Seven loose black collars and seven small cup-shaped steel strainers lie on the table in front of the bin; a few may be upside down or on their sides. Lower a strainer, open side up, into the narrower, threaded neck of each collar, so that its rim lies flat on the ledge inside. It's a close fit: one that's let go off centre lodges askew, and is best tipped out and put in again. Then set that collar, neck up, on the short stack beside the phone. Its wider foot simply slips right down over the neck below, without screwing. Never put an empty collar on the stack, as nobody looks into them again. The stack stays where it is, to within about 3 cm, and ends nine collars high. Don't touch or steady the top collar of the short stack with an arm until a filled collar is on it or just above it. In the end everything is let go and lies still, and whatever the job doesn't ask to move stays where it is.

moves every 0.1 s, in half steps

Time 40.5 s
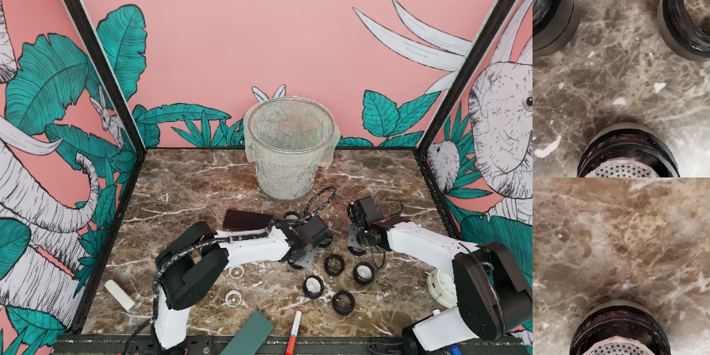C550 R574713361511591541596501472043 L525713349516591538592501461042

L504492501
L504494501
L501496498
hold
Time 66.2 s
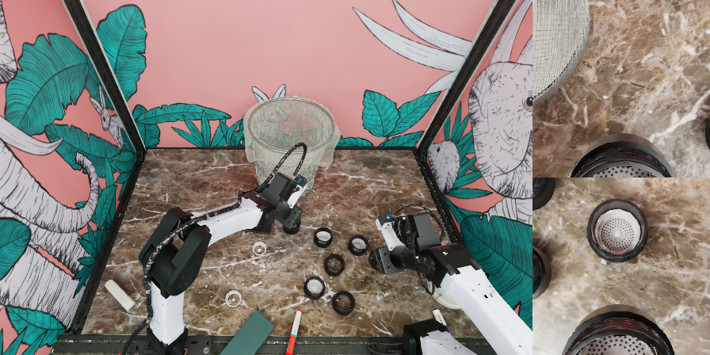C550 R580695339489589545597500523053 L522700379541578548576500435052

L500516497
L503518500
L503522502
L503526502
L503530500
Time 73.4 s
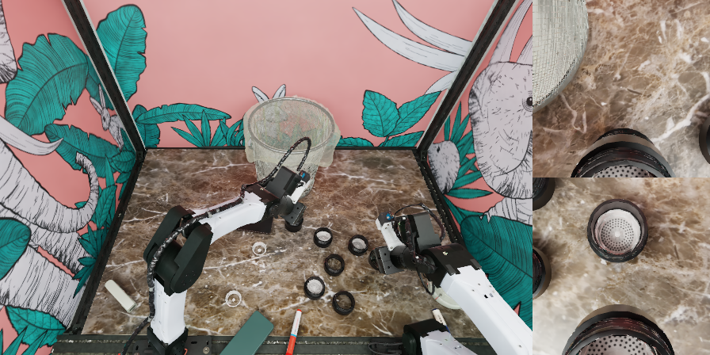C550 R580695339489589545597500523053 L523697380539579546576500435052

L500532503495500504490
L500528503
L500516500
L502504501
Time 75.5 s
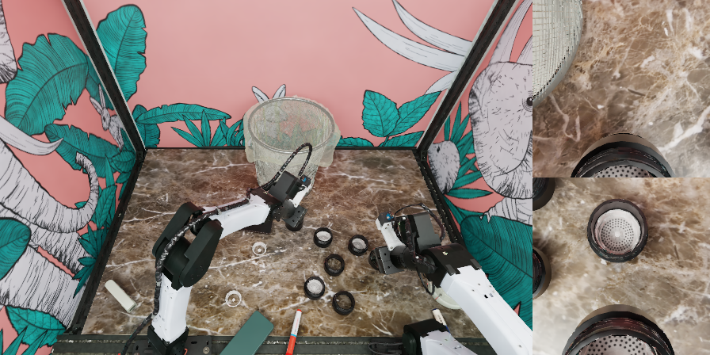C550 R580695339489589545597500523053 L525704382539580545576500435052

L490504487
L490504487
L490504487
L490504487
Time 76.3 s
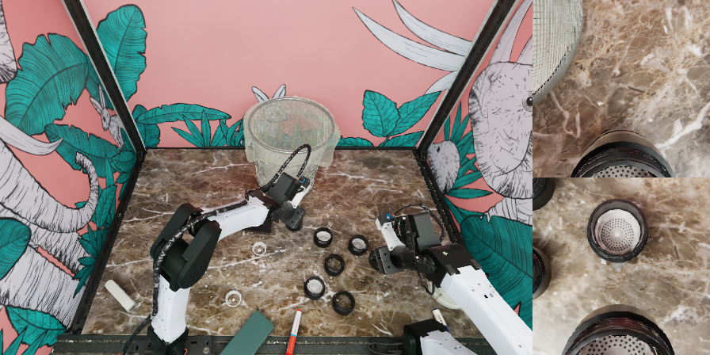C550 R580695339489589545597500523053 L524704381539580546576500435052

L494504495
L494502495
L495502496
hold
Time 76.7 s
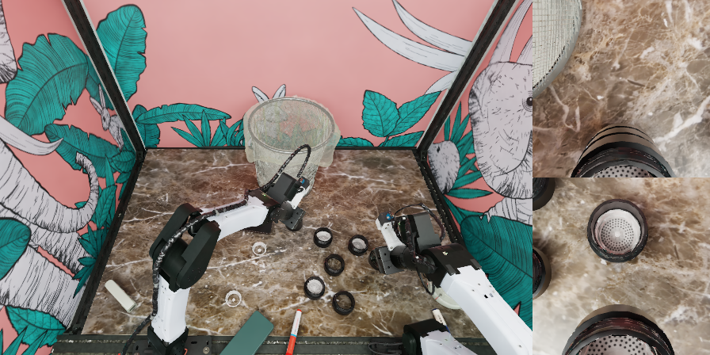C550 R580695339489589545597500523053 L523704380539581545576500435052

hold
hold
hold
hold
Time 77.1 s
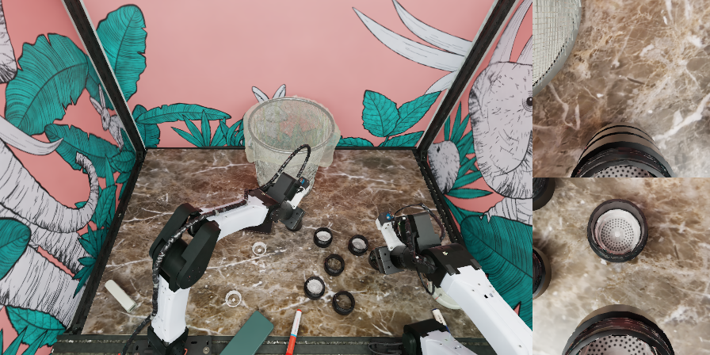C550 R580695339489589545597500523053 L523704380538581544576500435052

hold
L502500504
L502500504
L502500504
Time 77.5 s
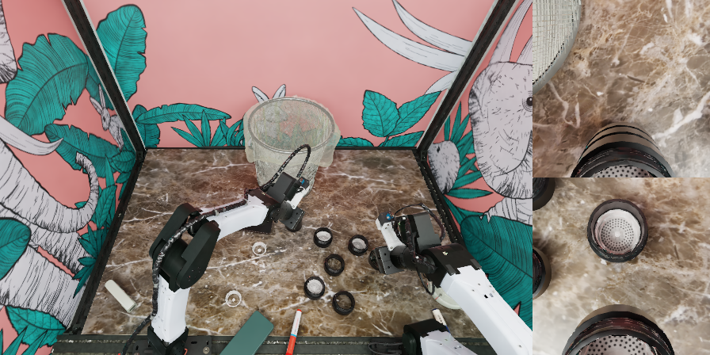C550 R580695339489589545597500523053 L523705380538581544576500435052

L502500504
L508498509
L512498514
L512498514
L510502513
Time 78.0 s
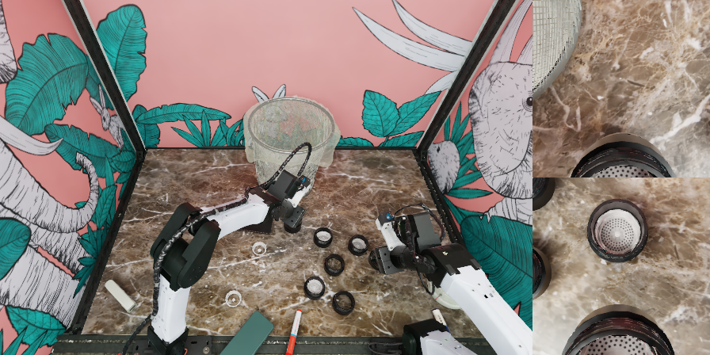C550 R580695339489589545597500523053 L523704380538582543576499435052

L507506508501500498517
L508506509502498497517
L508504509504500498515
L508504509
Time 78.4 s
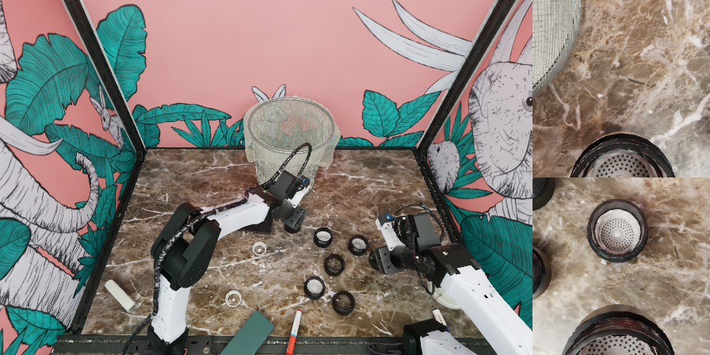C550 R580695339489589545597500523053 L523704380538582543576500435067

L508502509
L508500509
R488498509500498500490 L507496508
R477496518503496500490 L505494504
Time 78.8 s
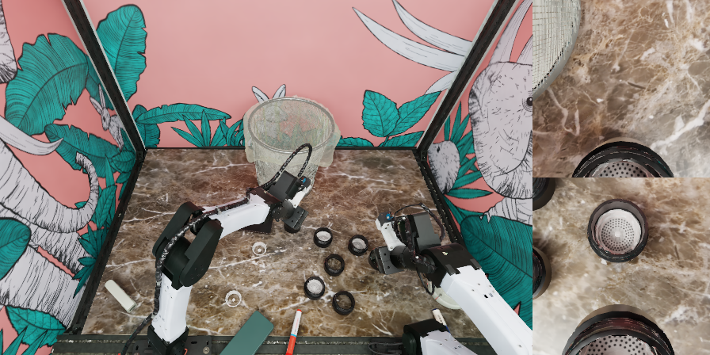C550 R579695339489589544597500524053 L524705381538581544576500435067

R444490546504488501490 L500480500
R419480572510484503490 L495468494
R396472597515480506490 L477452471499500502500
R387470606520480507490 L458440446
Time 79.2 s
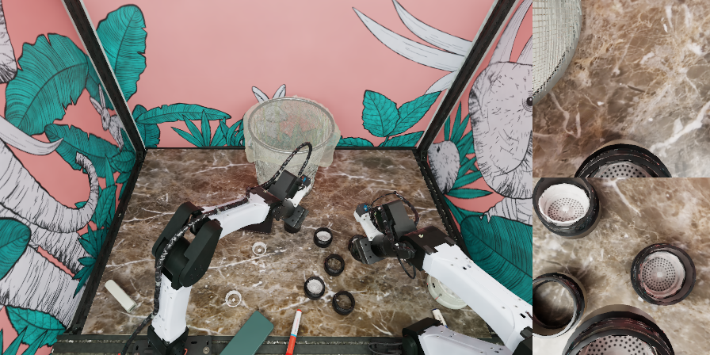C550 R566695348483589542593501536053 L524703381538581544576500435067

R381464611521478508490 L429454408495502504494
R377460613523478509490 L407482377492504507494
R377462613520476510490 L395514360487506510500
R376466607520474510490 L396532358486508512500
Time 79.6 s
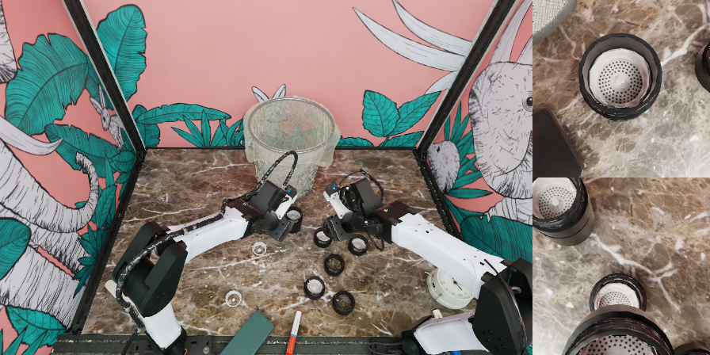C550 R549692362476586545589501546053 L512698367538582543575500434063

R385480589517476507490 L397534360486508512500
R392496572514480508490 L400530359487508510500
R421508543509486504490 L401530358487510510500
R444514528506492505490 L401534355487510510500
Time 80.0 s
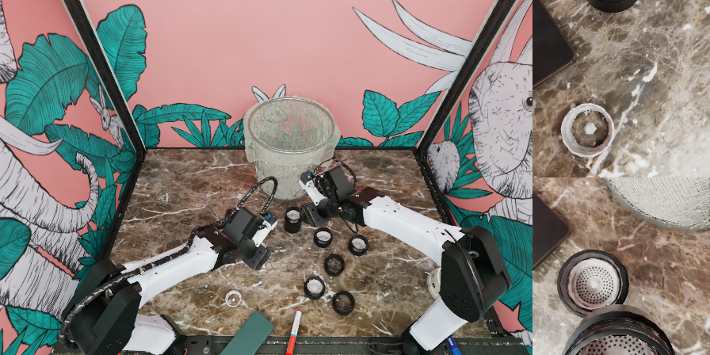C550 R533692374469583547583500555053 L494702345535585539574500432063

R468506516506496505490 L399540354485510514500
R480496513506498505490 L396546351484510515500
R484492511505498504490 L402550363483508517500
R487496508 L405554373480506517500
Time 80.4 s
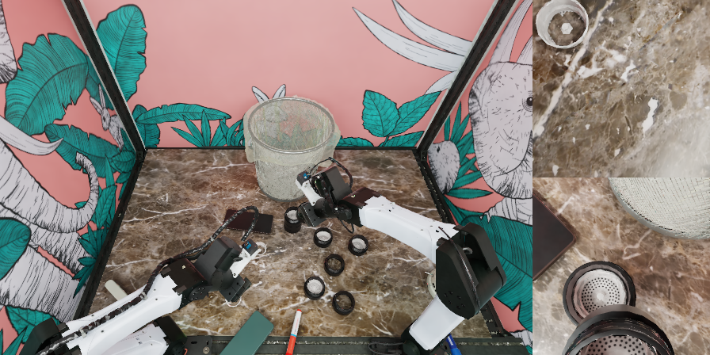C550 R531693375468582548583500556053 L482704326536586536570501428063

R488496506 L431560409481504516500
R488496506 L452566440481500516500
R489496504 L470556463485500514500
R492496504 L480542473487500510500
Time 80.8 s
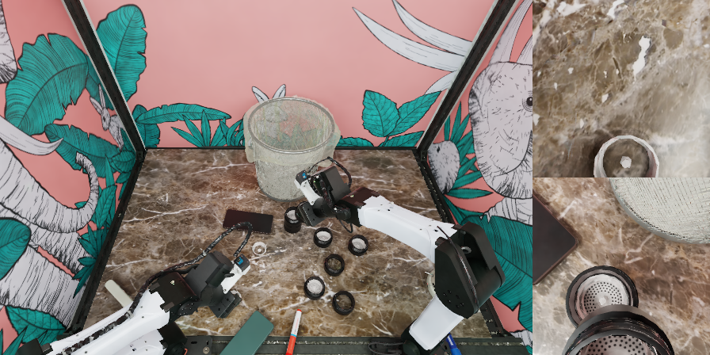C550 R530692376467581548583500556053 L476709319533589531568500427063

R495498504 L485526479491498508500
L486520482494498505500
L486520482494498505500
L483520485494498505500
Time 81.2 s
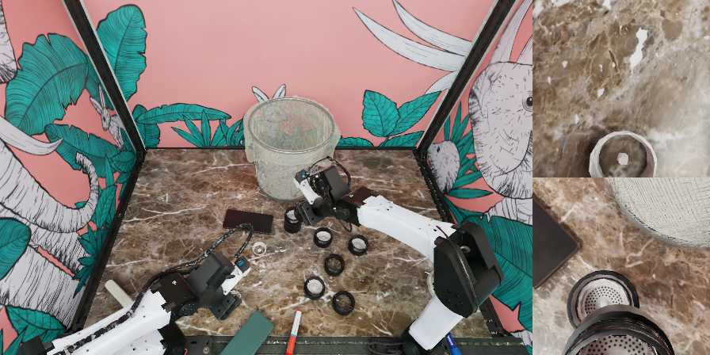C550 R529692376467581548582500557053 L476711318533590530568500427063

L485516487494498505500
L490512490495498504500
L493508492
L495506494
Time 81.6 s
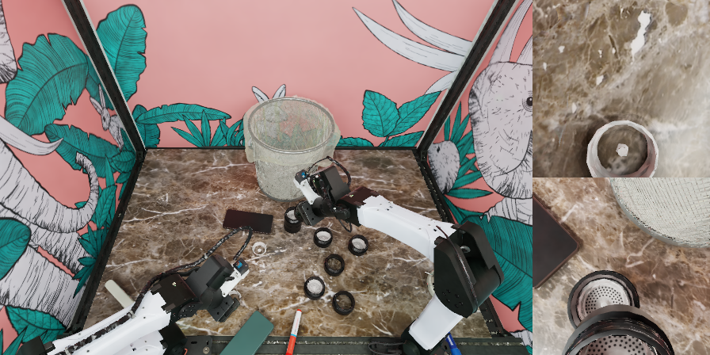C550 R529692376467581548582500557053 L475712316531591529569499428063

L497502498
hold
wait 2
R493504502502500501490 L503506502
R488508506 L506514505
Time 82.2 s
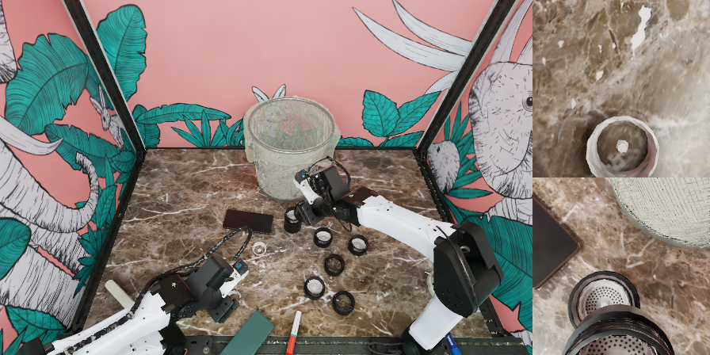C550 R529692376467581548582500557053 L474713316531591528569499428063

R480512510505500504490 L508524509
R478514513505502504490 L513526512
R477514515506502505490 L517526517
R477514515506502505490 L522522521506502495500
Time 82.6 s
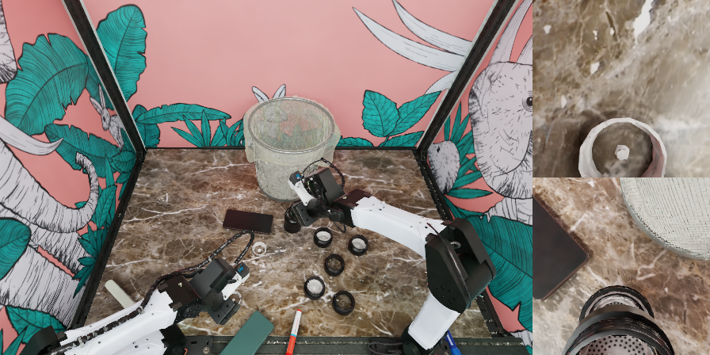C550 R525695378464580549581500558053 L474718316528593526569499428063

R485516514503504502490 L523518522506502495500
R493518510 L523514522508502493500
R501516506498506499490 L520504520508500493500
R504514505 L515498516508500493500
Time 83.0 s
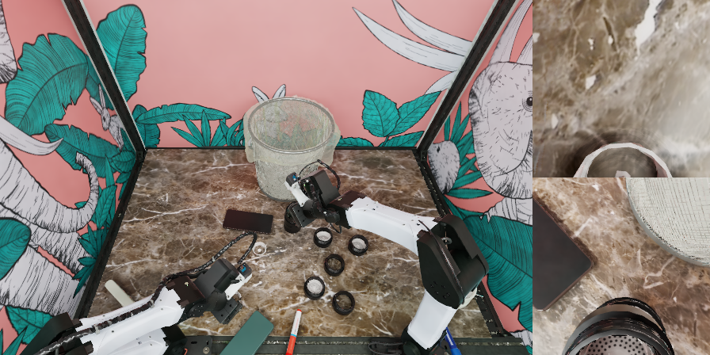C550 R523697378464579549581501559053 L476721317528592526569499428063

R505510504 L512494514506500495500
R505508504 L510496510505502496500
R505506504 L507498508
R505504504 L505498506
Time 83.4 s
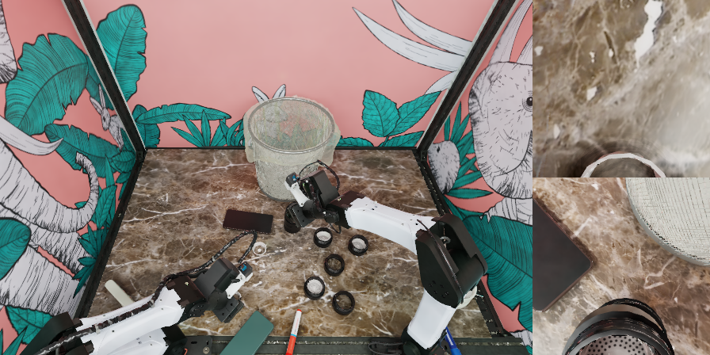C550 R523698379464579549581501558053 L477721318530591527569499428063

R506506502 L504498505504500498460
R506506502 L502500504503500500460
R506506502 L500500503503500500460
R504506501 L502500501500500500460
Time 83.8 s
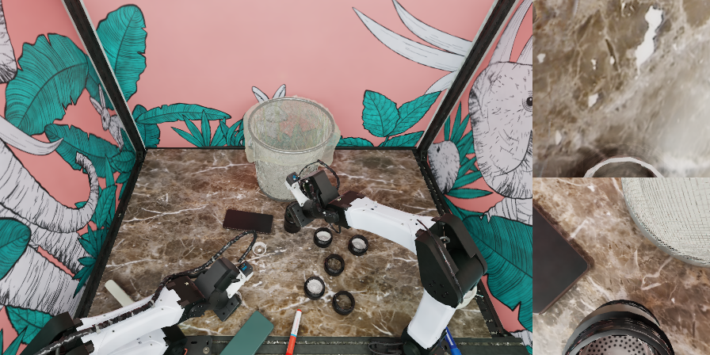C550 R523698379465579550582501557053 L477721319531591529569499428043

R504506498 L500500500500500500460
R504506498
R502504497
R502504497
R502504497
R502504497
R502504497
